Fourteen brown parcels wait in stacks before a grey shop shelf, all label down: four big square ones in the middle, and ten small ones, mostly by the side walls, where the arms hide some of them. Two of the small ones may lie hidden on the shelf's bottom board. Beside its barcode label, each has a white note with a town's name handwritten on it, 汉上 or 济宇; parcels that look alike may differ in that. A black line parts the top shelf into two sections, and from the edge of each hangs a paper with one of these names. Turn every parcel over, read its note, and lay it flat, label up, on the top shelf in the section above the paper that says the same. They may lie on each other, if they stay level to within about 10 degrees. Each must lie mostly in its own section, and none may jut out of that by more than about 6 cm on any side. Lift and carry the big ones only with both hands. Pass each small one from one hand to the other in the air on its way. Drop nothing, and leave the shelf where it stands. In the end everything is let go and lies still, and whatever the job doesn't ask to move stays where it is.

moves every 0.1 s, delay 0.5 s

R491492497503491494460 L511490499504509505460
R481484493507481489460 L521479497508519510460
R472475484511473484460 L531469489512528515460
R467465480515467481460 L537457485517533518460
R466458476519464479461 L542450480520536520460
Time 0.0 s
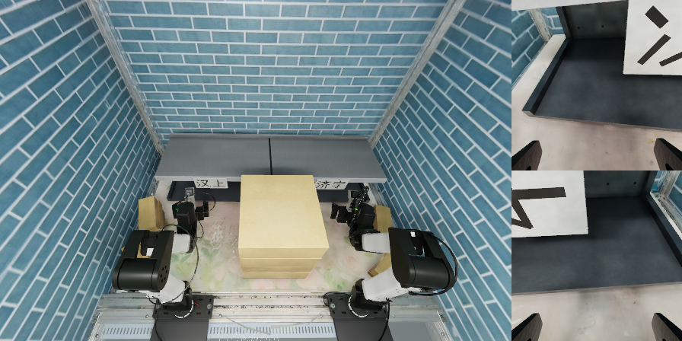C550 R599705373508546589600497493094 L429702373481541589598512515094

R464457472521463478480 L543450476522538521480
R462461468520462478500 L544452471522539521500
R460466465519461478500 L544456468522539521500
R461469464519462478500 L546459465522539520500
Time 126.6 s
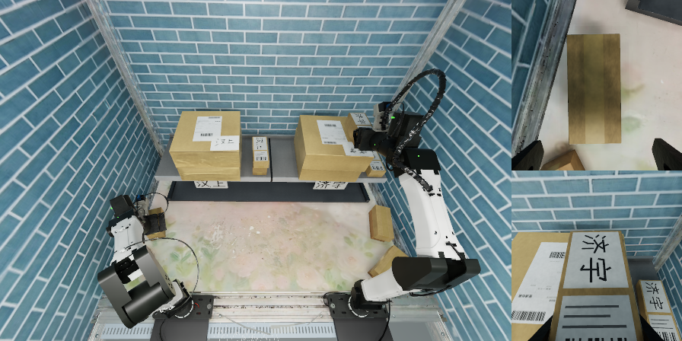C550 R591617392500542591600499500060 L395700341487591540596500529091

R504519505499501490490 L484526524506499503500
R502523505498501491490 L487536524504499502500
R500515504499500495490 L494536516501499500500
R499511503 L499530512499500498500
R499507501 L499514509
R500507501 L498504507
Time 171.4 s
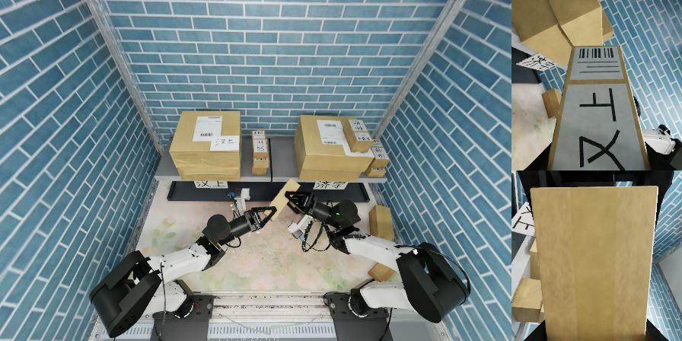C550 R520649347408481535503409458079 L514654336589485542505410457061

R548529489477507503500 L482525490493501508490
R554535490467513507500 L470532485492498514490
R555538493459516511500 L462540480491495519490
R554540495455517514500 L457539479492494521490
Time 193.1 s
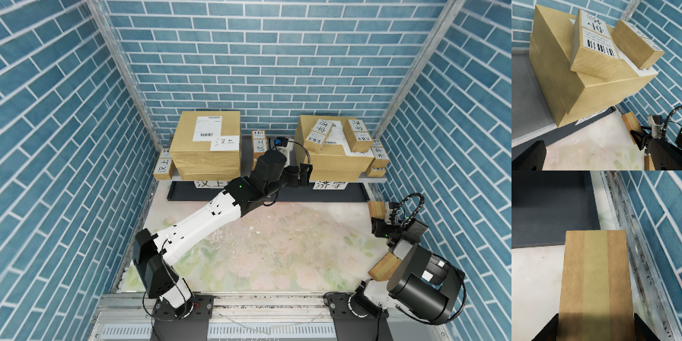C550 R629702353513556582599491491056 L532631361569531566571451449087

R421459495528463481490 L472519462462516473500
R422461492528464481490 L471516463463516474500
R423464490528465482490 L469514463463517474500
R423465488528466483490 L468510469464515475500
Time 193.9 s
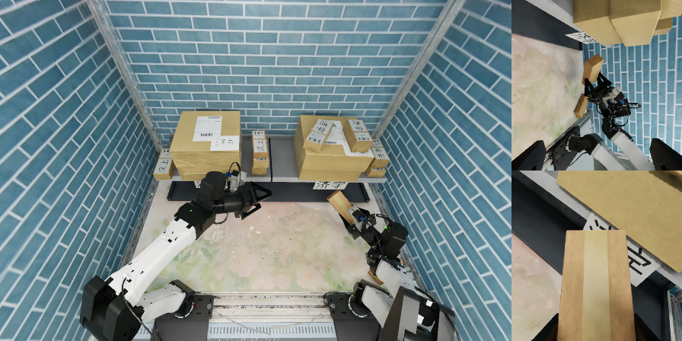C550 R583682353456516588574451546056 L505649340591530528532405499087

R427465487530468489490 L514506497490506494500
R433470487527471491490 L515505498494506497500
R439474488525473493490 L510506500495505498500
R453477492520480496490 L503508504495502499500
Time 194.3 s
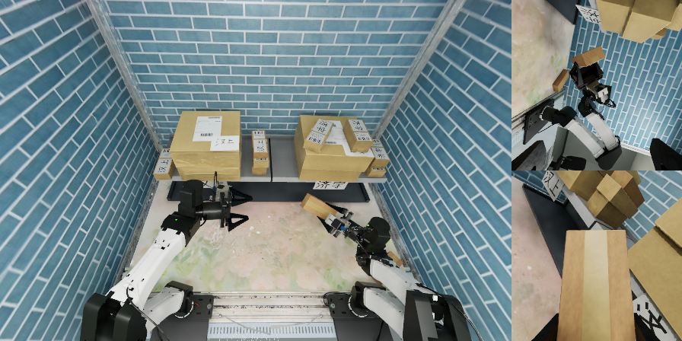C550 R557675348426507566545431557056 L493653336597518518512405528087

R464480495515486498490 L502508504495501500500
R481488497509493499490 L502509504494501500500
R492493498505497499490 L502509504494501500500
R499497499 L501508503495502500500
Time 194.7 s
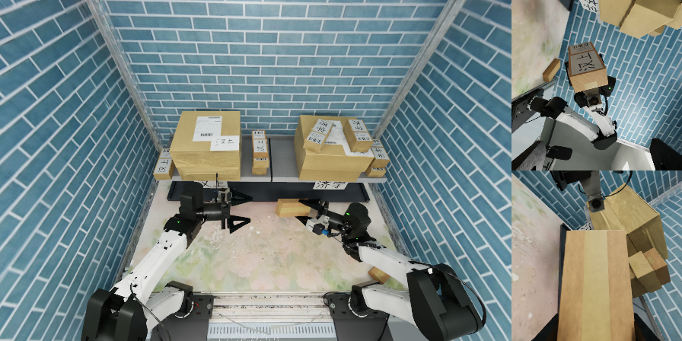C550 R532666344407502536517415550056 L495653335598512514507406534087

R500498500 L501504500497502500500
R500497500
R500496500 L500499498
R500496500 L500499498
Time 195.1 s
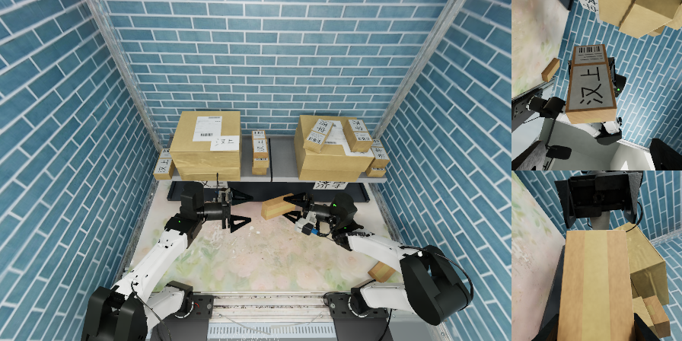C550 R520661342402500521508409540056 L496653335598512514507407536087

R500496500
R500497499
R501497499
R501497499
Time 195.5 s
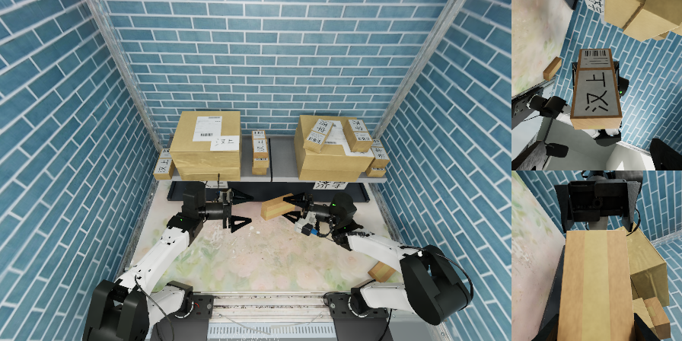C550 R520661342402501520507408539056 L496655336598513512507408539087

R500497499
hold
hold
hold
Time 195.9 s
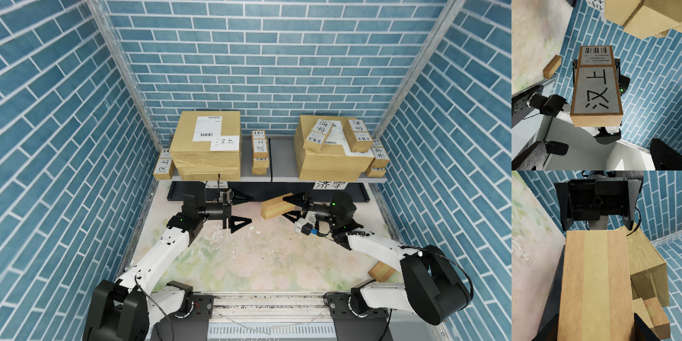C550 R520661343402502520507408539056 L496655336599513511507408539087

hold
L510496509503497498500
L519493516504494497500
L534496517503495497500
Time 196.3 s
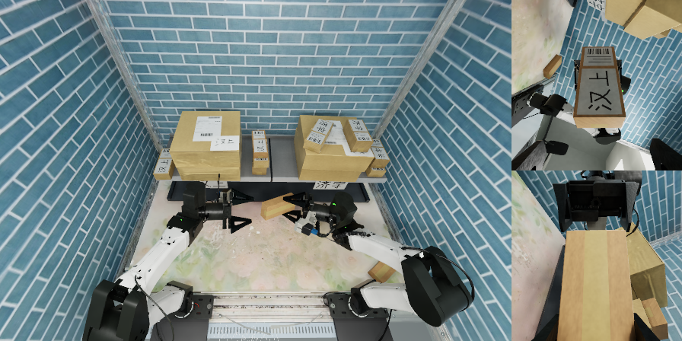C550 R520660342402501520507408538056 L496655335599513511508408539087

L542500515502496498500
L539502510501498499500
L531500506502499499500
L517494506503498498500
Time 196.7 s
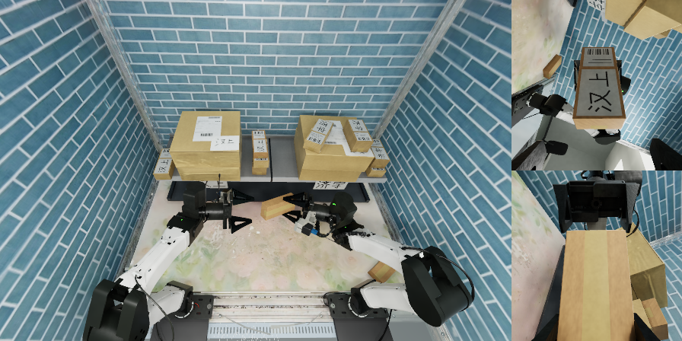C550 R520660342402501520507408538056 L497655336599513511507408539087

L508492506503497498500
L503491507503496498500
L503492506503497498500
L503492506503497498500
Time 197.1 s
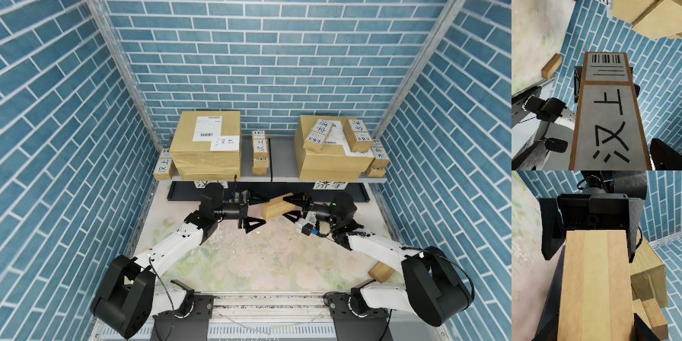C550 R520660342402501520507408538056 L510659337599514508509409541087

L503492505503498498500
L502493504502498498460
L501496503502499499460
L501499502501499499460
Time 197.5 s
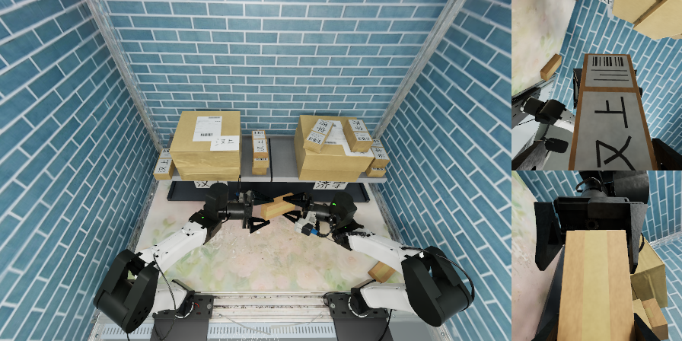C550 R520660342402501520507408538056 L512659337599514508509409541087

L501500501500500500460
L501500500500500500460
L501499500501500500460
hold
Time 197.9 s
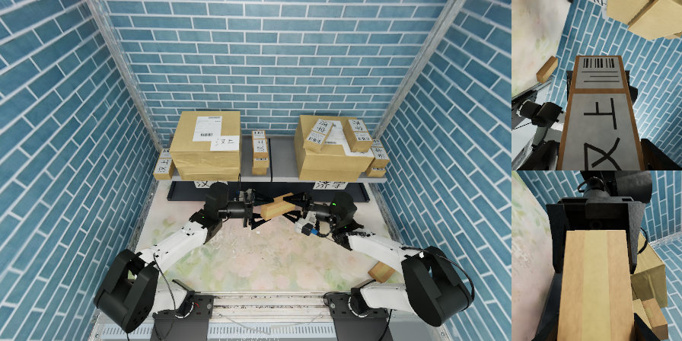C550 R520660342402501520507408538056 L513657338599512510507408539062

hold
hold
hold
R500500500500500500533
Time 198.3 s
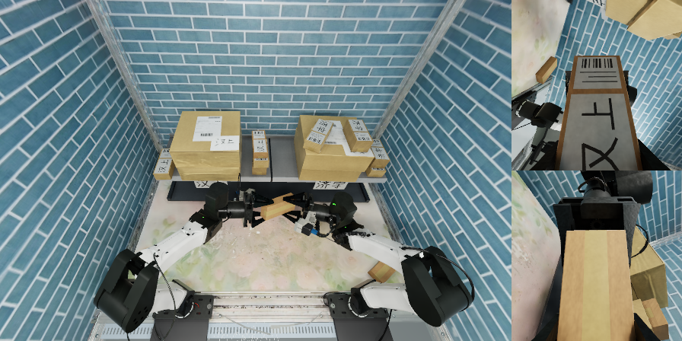C550 R520661342402501520507408539056 L513657338599512510507408539055

R500500500500500500533
R500500500500500500528 L500500500
L498500500
R511505495496498499500 L497499500
R522509489492496499500 L497500500
R539513492484505499505 L486508499500499504490
R552522497475514499505 L475515496501499507490
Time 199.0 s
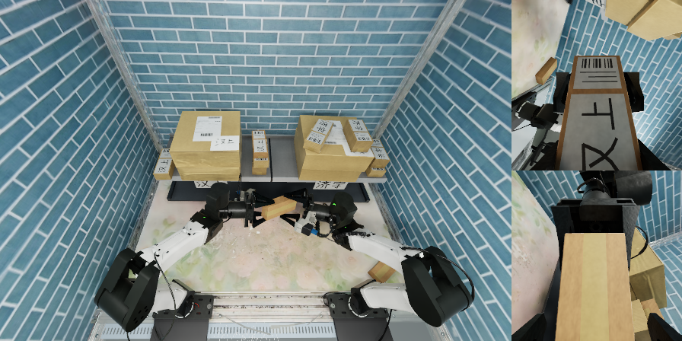C550 R520660342402501520507408538087 L514657338599512511507408539055

R556529495466523500500 L467512496509496514490
R555534493461529502500 L466508494517495520490
R553539489458532505500 L467487499524494523490
R554544490456535506500 L466467510529492525490
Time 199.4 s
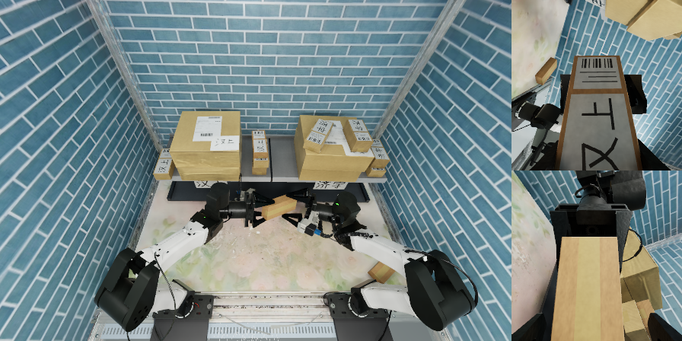C550 R523658341402500520508408537088 L514657338599512511507408539055

R554549490455536508500 L465453518530491525490
R554553490455536510500 L465450520528491525490
R552556488456536511500 L464455521525490526490
R551557486457536512500 L463460524522490526490
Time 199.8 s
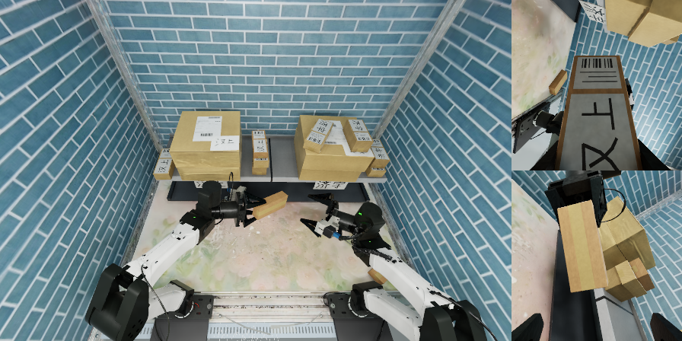C550 R540658338409502541521416550091 L505657339596521519515405527055

R550556484459537513500 L460467530520489528490
R549550481462537514500 L457471534520488529490
R546542477466537514500 L448479538519486532490
R545538475468537513500 L442486541518485534490
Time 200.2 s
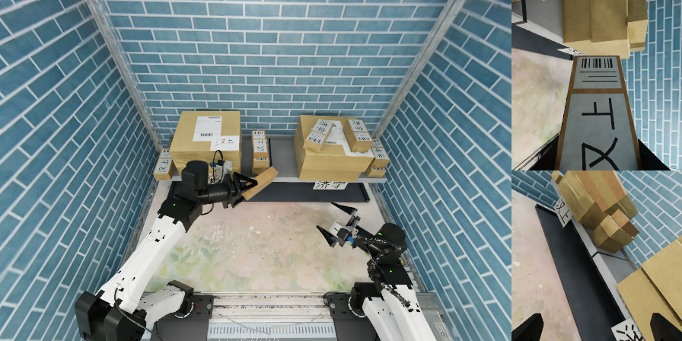C550 R557660334429507570548432556091 L496634347589527538531405493055

R542537473470537513500 L434496545516482535490
R541538471471537514500 L431503548514481536490
R538537469472538514500 L428510549511479538490
R537536467474538514500 L426511549511478539490
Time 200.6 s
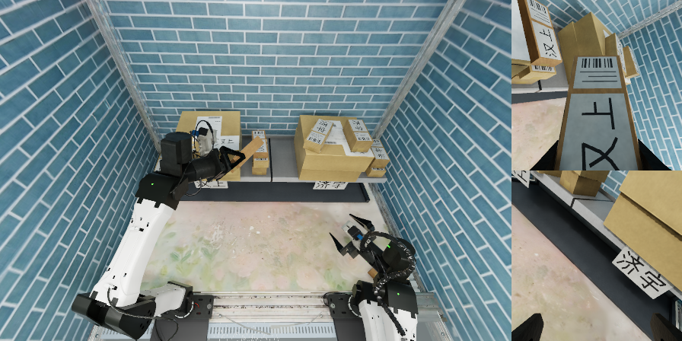C550 R573670330458524587575455548091 L484615358576531558553420473055

R534534466476538514500 L428513544509476539490
R537533464477541514500 L430513539507474540490
R537531464478541515500 L453507529508479534490
R537530464479541515500 L473502521508484528490
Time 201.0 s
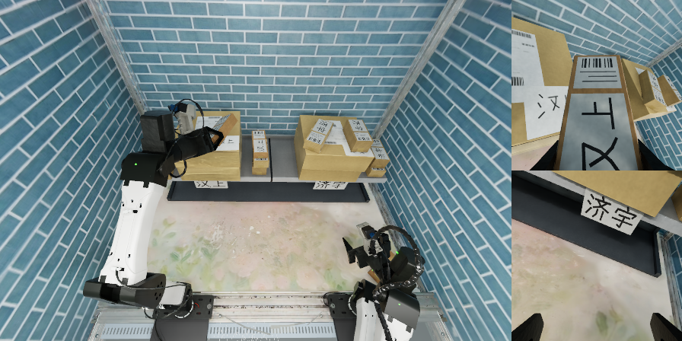C550 R588676324491542591594473522091 L465608374551536578580446472055

R538529464481543516500 L487512509504490518490
R535527464483542516500 L497524501500495511490
R532526468485542518500 L496520497499497506490
R530525471487543519500 L496503495502498503490
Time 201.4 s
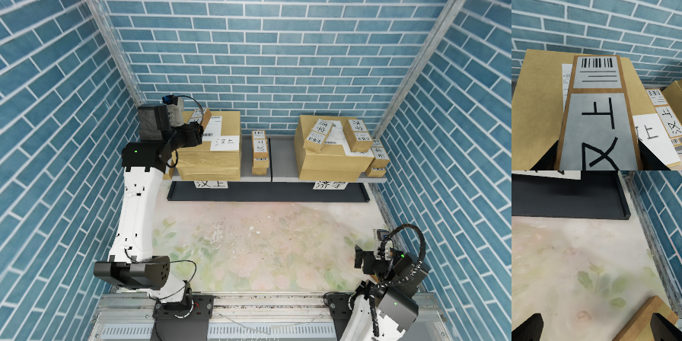C550 R600683315520558579598485486091 L446613388519543588597480489055

R522524487489532517500 L497488496505499502490
R516521501492522514500 L498486495505499501490
R509527504494512510500 L498490495504499501490
R506534499494509508500 L498491495504499501490
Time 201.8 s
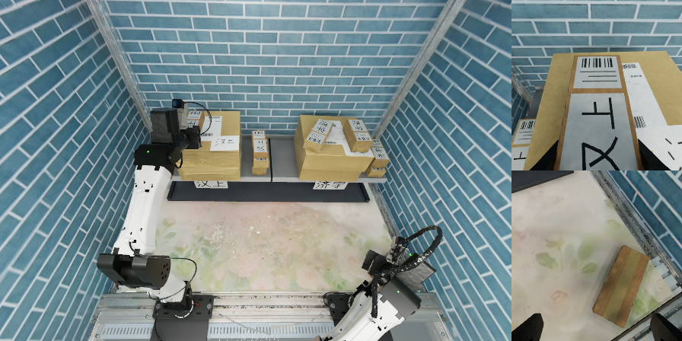C550 R612690306540574554585492448091 L442621392503546589600498497055

R503530495495507506500 L498492496503499501490
R501521494496504504500 L499496498
R501511496497503503500
R500510495497502502500 L500504501
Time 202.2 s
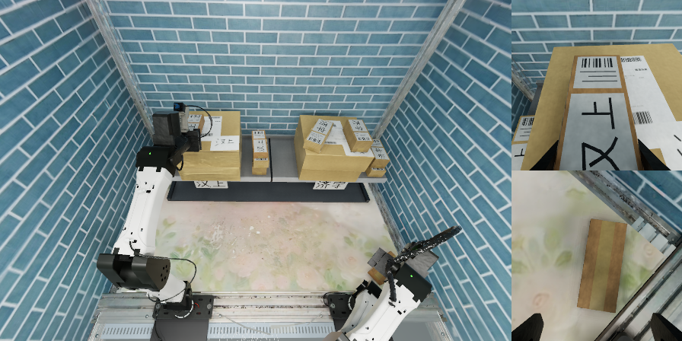C550 R618697304536587534568500427091 L441622392502545589600499498055

R498511494496501503500 L501503501
R497512493496501503500 L501503501
R497510494496501503500 L501503501
R498507495497500502500 L501503501
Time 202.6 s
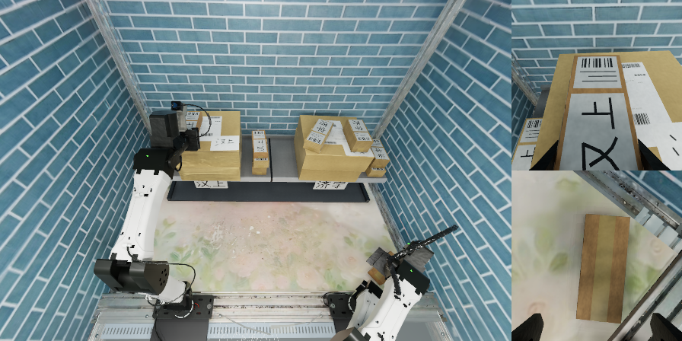C550 R619702303536588532565501424091 L441619390501542591600500499055

R498504497 L501503501
R498502498 L501503501
R498501499 L500503501
L500503501
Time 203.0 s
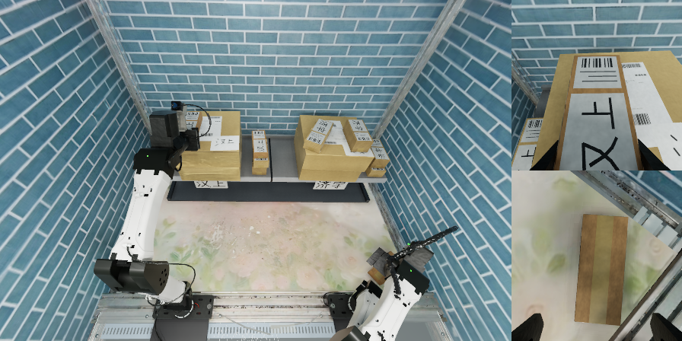C550 R619703303535588530564501423091 L440619390501542591600500499055

L500503501
L500503501
R510503508503505497500 L500507503502500500490
R522505516507510494500 L500511506504499500490
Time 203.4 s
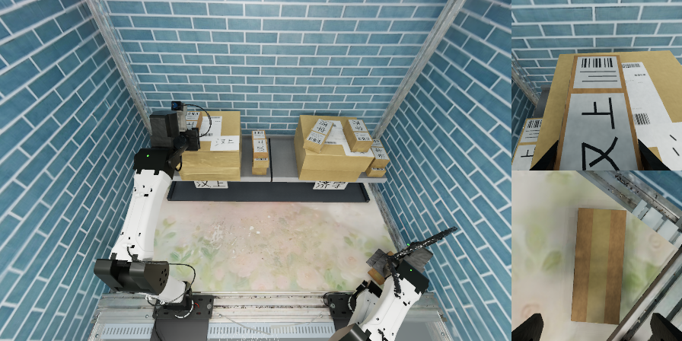C550 R619705302535589529563500423091 L441619390501542591600500499055

R525517519506510495500 L500516503504499500490
R524525520505507496500 L500508499505499500490
R516526513502504499500 L500500494504499500490
R509523507501503501500 L500504493500500500490
R508510507503502499500 L499504495
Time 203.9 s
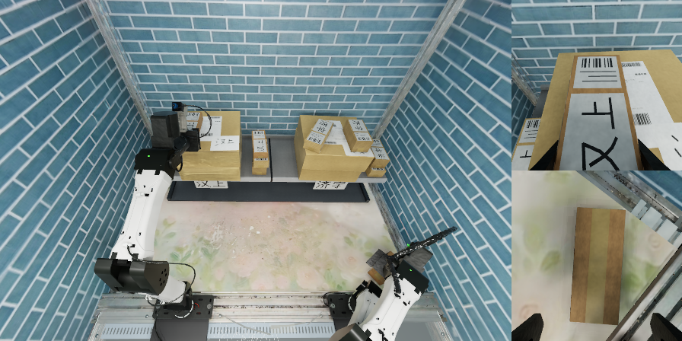C550 R620706302535589528563500422091 L441622391501543590600500499055

R507501507504501497500 L500504495
R507497507504501497500 L500504495498500500518
R505497506503501498500 L500504495498500500518
R504497505503501498500 L500504495498500500516
